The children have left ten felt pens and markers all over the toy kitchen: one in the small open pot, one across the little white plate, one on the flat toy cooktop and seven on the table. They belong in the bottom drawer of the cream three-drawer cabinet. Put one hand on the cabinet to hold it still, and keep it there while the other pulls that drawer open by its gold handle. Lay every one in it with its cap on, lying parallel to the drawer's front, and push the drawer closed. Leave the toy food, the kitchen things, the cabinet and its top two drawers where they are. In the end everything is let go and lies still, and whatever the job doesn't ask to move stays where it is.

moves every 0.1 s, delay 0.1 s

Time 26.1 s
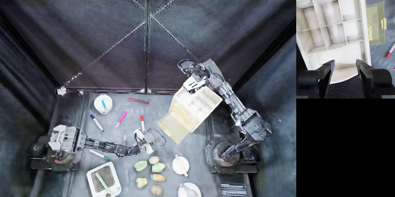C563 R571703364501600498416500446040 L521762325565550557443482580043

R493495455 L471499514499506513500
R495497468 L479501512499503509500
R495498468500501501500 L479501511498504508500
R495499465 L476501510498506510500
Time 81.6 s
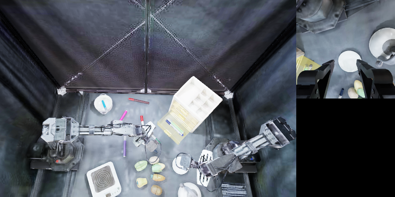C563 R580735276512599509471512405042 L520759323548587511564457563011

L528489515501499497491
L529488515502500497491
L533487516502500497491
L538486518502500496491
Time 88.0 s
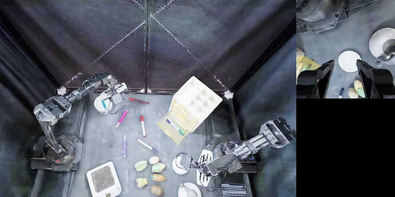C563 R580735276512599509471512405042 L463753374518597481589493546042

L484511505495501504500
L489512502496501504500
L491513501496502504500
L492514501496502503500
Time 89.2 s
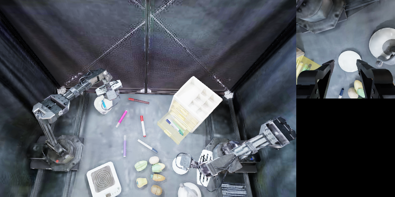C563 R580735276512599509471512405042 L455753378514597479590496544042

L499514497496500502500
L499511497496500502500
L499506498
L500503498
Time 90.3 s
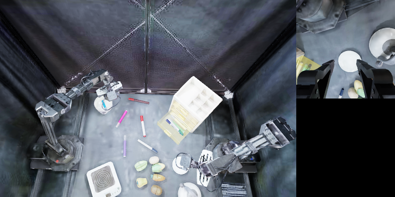C563 R580735276512599509471512405042 L454757377512596474590500544042

L457503503502499500500
L460502502
L469514497
L477526492
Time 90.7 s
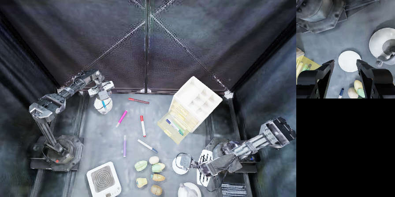C563 R580735276512599509471512405042 L441759379513596475589500545042

L485523492
L493521492
L497524491
L499523490
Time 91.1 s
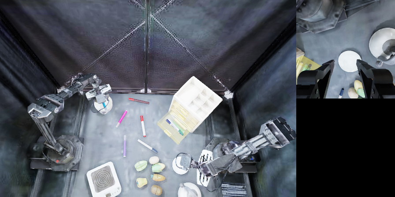C563 R580735276512599509471512405042 L437767377513596477589499545042

L500520490
L500514491
L500511491
L501509491
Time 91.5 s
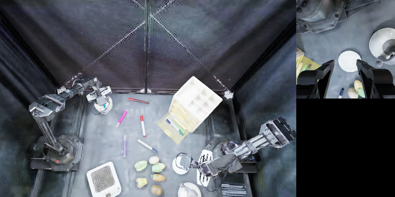C563 R580735276512599509471512405042 L437771377513597478589498546042

L501506492
L500505492
L500504492
L500504492
L500504493
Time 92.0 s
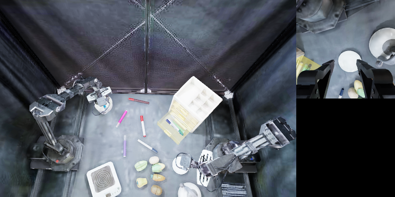C563 R580735276512599509471512405042 L437772377513597477589499546042

L499503495499502501460
L499502497499501500460
L500501498499500500472
L500501498499500500487
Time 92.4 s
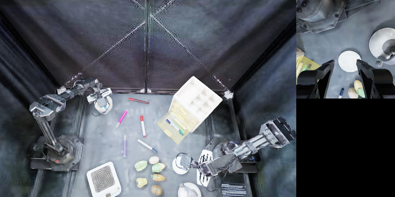C563 R580735276512599509471512405042 L437773375513596477590499545014

L499501498499500500488
L499501498499500500488
L499492501
L498482504
L500468506500497500490
L505456511503494500490
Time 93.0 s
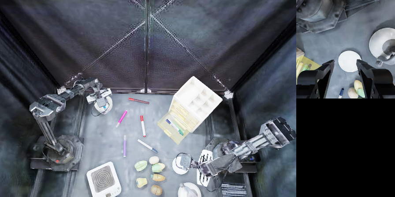C563 R580735276512599509471512405042 L437771374511596473590502544014

L511450509504490500490
L517450506504487500490
L514464504504492500490
L510478505504497499490
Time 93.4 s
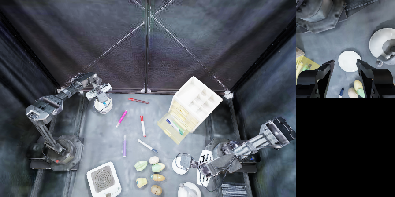C563 R580735276512599509471512405042 L439759374512596474584504554014

L505486506504499498490
L503488507504499498490
L503488507504499498490
L503489507504499498490
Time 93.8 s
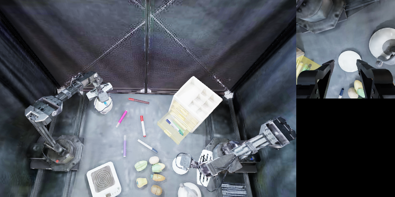C563 R580735276512599509471512405042 L441757374513596475583504555014

L502491506503499498490
L501495504
L501497503
hold
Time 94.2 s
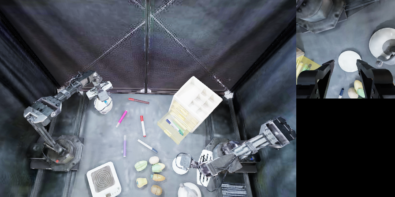C563 R580735276512599509471512405042 L441755375514596477583501556014

hold
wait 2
L508500496500492501490
L518500493500484502490
L525501489499480502490
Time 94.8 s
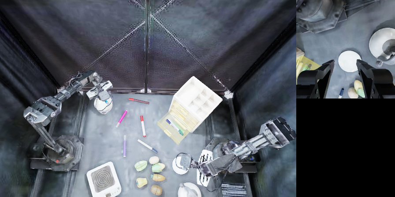C563 R580735276512599509471512405042 L443754375516596479576502565014

L528502485498480502490
L527502485498480501490
L526502485498480501490
L526503484498480501490
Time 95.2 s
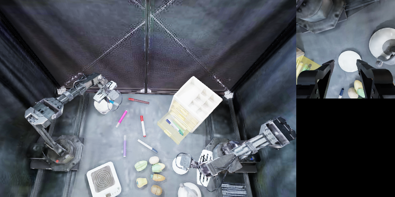C563 R580735276512599509471512405042 L452754372520596482558504581014

L525504484497480502490
L525504484497480501490
L525503484497480501490
L525503485497480501490
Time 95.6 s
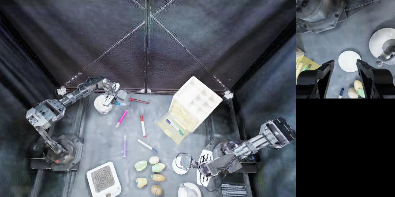C563 R580735276512599509471512405042 L461754367523596485533507594014

L526504484496480501490
L526504486497480500490
L527504487497480500490
L527505488496480500490
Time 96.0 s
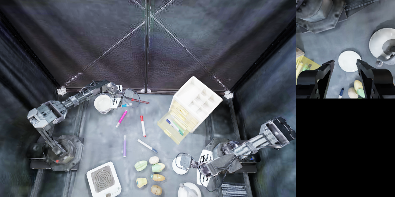C563 R580735276512599509471512405042 L470753363527595488506511599014

L528505488496480500490
L528505488496480500490
L528505488496480500490
L528505489496481499490
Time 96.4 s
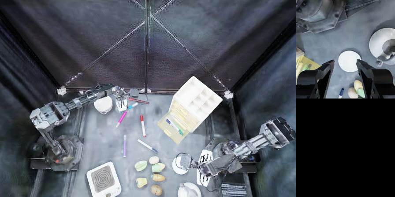C563 R580735276512599509471512405042 L479753358531595491478516596014

L528505489496481499490
L528505489496480499490
L529505488496480499490
L528505489496481499490
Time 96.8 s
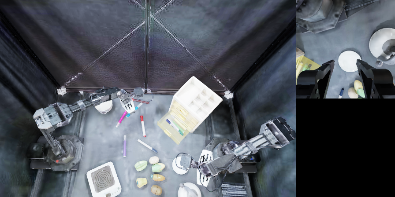C563 R580735276512599509471512405042 L489753354535594494453523585014

L528505490496481498490
L528505489496481498490
L528505490496481498490
L528505489496481498490
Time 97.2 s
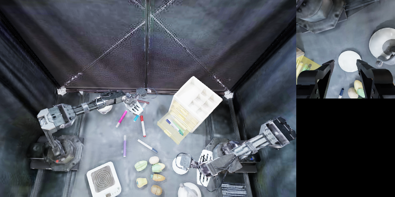C563 R580735276512599509471512405042 L498753351539592497433530568014

L528505489495481498490
L528504489495482498490
L528505490495482498490
L528504490495482498490
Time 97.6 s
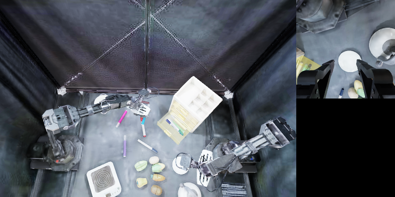C563 R580735276512599509471512405042 L508753347542591500419537545014

L529504489495481497490
L528504489495482497490
L528504489495482497490
L528504489495482497490
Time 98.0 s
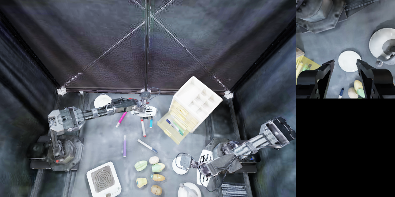C563 R580735276512599509471512405042 L518753343545589503412544518014

L528504489495482496490
L528504489495483496490
L528503489495483496490
L528504489494483496490
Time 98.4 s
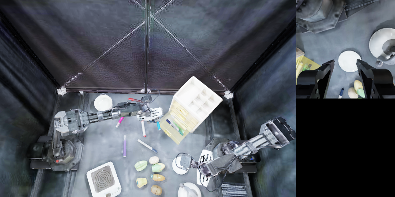C563 R580735276512599509471512405042 L527753340548587507413549491014

L528503489494482496490
L528503489494482495490
L528503489494483495490
L529504490494484495490
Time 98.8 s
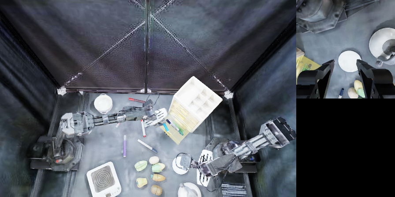C563 R580735276512599509471512405042 L538753336551585510424551460014

L529507491494483495490
L529514495495485496490
L530518498496487496490
L527527506498493497490
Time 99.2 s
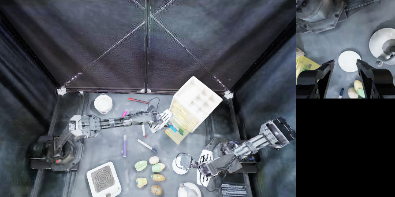C563 R580735276512599509471512405042 L547756335553584513436550442014

L523532512
L515525512
L512521513
L511520516
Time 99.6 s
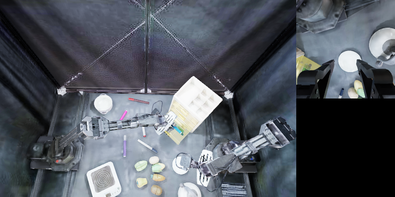C563 R580735276512599509471512405042 L554766336554583513439550438014

L509517514
L506512512
L504505509
L502503507
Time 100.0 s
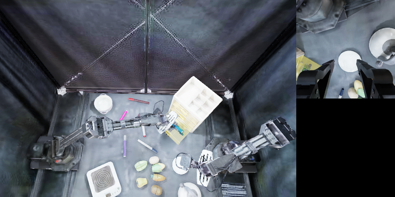C563 R580735276512599509471512405042 L557770339554583514440550438014

L500502505
L499503504
L499502505502501501514
L499503504502501501513
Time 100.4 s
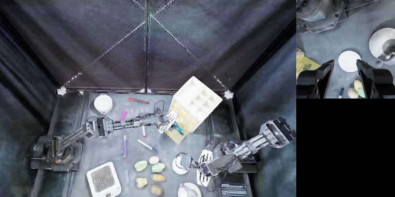C563 R580735276512599509471512405042 L557770339555583514440550438014

L499502504502501501510
L500500503
L500499503
hold
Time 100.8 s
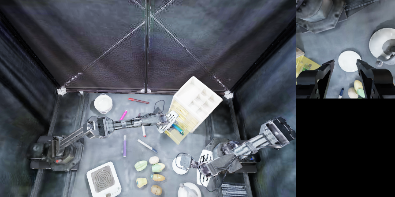C563 R580735276512599509471512405042 L557771340554583514439550439025

L494487496
L489477489
L480459480
L475444473499500499500
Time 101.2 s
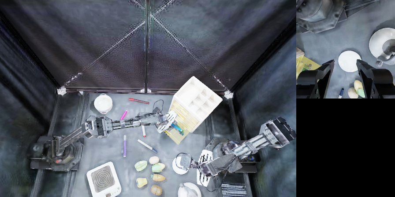C563 R580735276512599509471512405042 L553767340553584515439550439025

L469446469493497503517
L464456467487495508517
L460475471485493511510
L458489475486493511500
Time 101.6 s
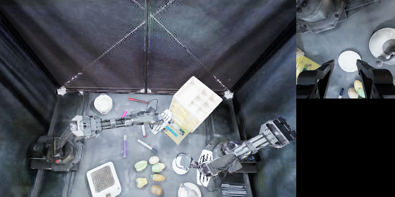C563 R580735276512599509471512405042 L544753332548587510439541432041

L465496479489495508500
L468506481489495508500
L468515483489493509500
L471518485490493509500
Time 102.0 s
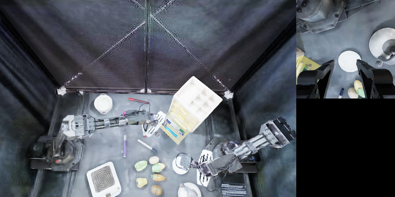C563 R580735276512599509471512405042 L531755325536593499441522423041

L474517489491494508500
L479513491492495507500
L482511492493495506500
L485510493495496505500
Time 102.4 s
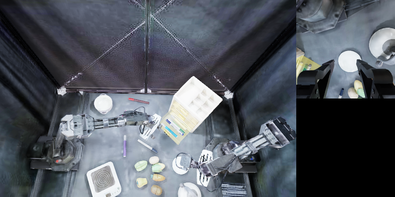C563 R580735276512599509471512405042 L526760323530595494443512418041

L488508494496497504500
L489506494496497503500
L490507495496497503500
L490506495496497503500
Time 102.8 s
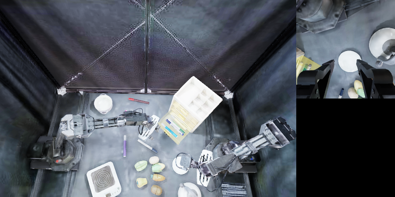C563 R580735276512599509471512405042 L523763322527596491445507417041

L490506495497497504500
L489508495497497504500
L491507495497497503500
L493505496498498503500
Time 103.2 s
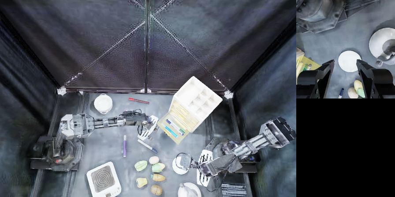C563 R580735276512599509471512405042 L521764321525596489447504416041

L494504497498498502500
L495504497
L495503497
L495503497
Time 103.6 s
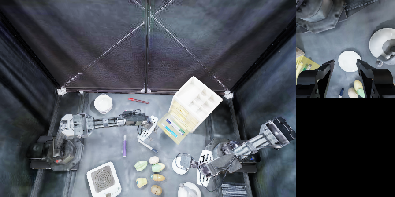C563 R580735276512599509471512405042 L521765321524596488447503415041

L497502497
L498500498
L499499498
L500498499
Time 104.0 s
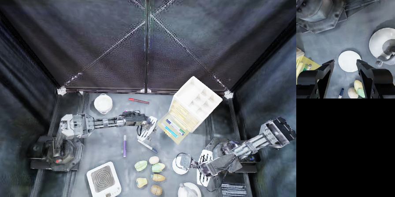C563 R580735276512599509471512405042 L519766320523597487448501415041

L500498499
L500498499
hold
hold
hold
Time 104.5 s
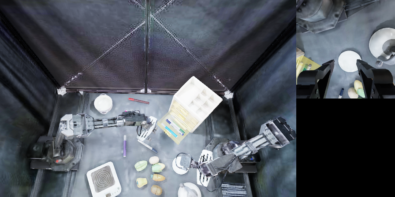C563 R580735276512599509471512405042 L519766320523597487448501414041

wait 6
L494505493
L487509485
L482516477500501501500
L480521471
L484518476
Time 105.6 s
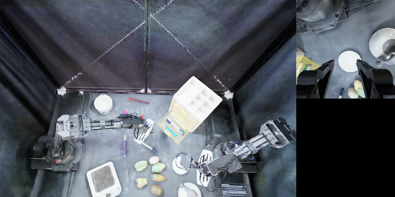C563 R580735276512599509471512405042 L515769316523597488448501414041

L491521483
L498523489
L500523492
L499524494
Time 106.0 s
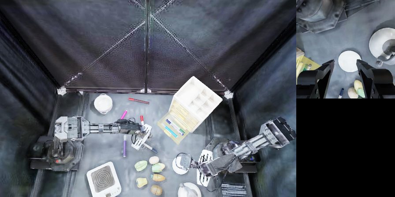C563 R580735276512599509471512405042 L513774311524596488448502415041

L498523495
L498523496
L497519496
L497515496
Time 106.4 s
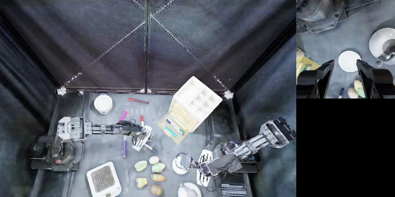C563 R580735276512599509471512405042 L514778310525596488449502414041

L497512496
L497512496
L497511496
L496511496
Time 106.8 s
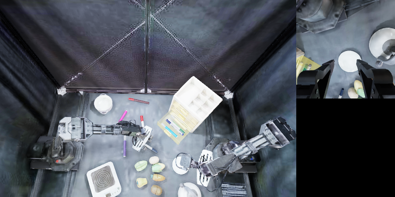C563 R580735276512599509471512405042 L513779310524596488449502414041

L497508497500501502460
L498505499500501501460
L499502500500501501473
L499502501500500500490
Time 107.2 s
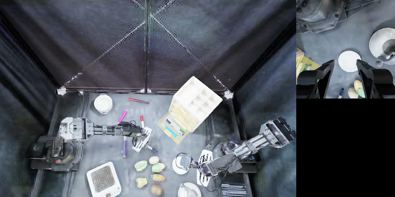C563 R580735276512599509471512405042 L513781309523597487448501415011

L500501500500500500490
L499502500500500500490
L497492502
L495481503
L497466506498504502490
L502451509496507502490
